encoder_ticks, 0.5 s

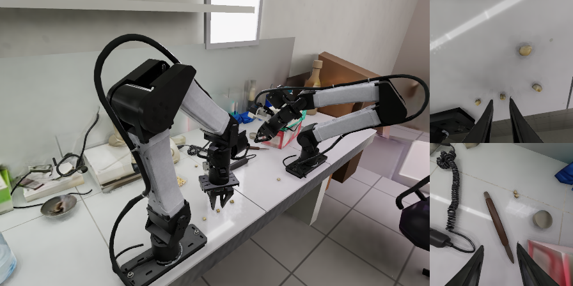R joints 17 35 17 -34 0 -5, 196 -250 67, 60 18 -78, 36 -93 6, 49. L joints -78 82 41 -50 1 -56, 39 116 27, -2 2 -100, -37 -93 -2, 24. Camera -350 476 519, 66 -58 -48, -65 -76 2
2243,2451,2243,1665,2054,1996,49,1162,2984,2510,1474,2058,1410,24

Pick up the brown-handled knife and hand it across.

2228,2527,2173,1817,2041,1988,48,1193,2939,2624,1328,2055,1398,38
